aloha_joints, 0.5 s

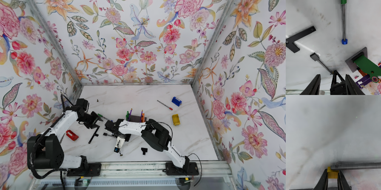R joints 64 127 94 -56 9 -95, 205 66 14, 15 -6 -99, 35 94 0, 16. L joints 2 82 57 -55 24 -51, 272 244 115, 17 -40 -90, 73 -57 39, 44. Camera -120 -61 901, 64 0 -77, -1 -100 0
[0.027, 1.436, 0.993, -0.954, 0.421, -0.882, 0.47, 1.124, 2.223, 1.645, -0.977, 0.157, -1.656, 0.18]

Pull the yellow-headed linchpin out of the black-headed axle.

[-0.100, 1.525, 0.966, -1.006, 0.292, -1.311, 0.48, 1.124, 2.223, 1.645, -0.977, 0.157, -1.656, 0.00]
